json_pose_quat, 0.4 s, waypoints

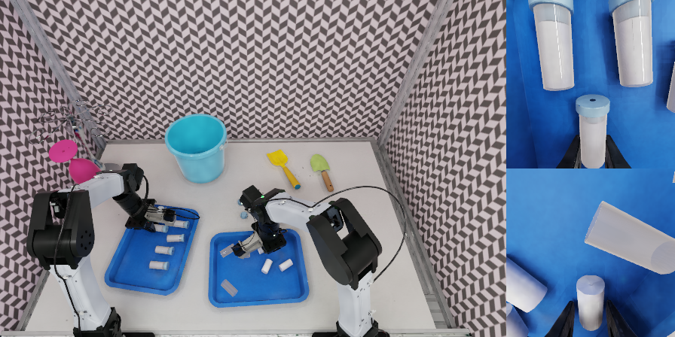R 274 -99 15, 0 -1 -100, 89 46 0, 31. L 343 277 18, -4 -22 -98, -99 15 1, 22. Camera -124 -63 881, 64 1 -77, 0 -100 -1
{"right": {"position": [0.274, -0.099, 0.015], "rotation": [0.004, 0.519, 0.855, -0.005], "gripper": 0.031}, "left": {"position": [0.343, 0.277, 0.018], "rotation": [0.088, 0.648, -0.754, 0.068], "gripper": 0.022}}

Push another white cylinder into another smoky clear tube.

{"right": {"position": [0.275, -0.099, 0.015], "rotation": [0.004, 0.519, 0.855, -0.002], "gripper": 0.013}, "left": {"gripper": 0.042}}
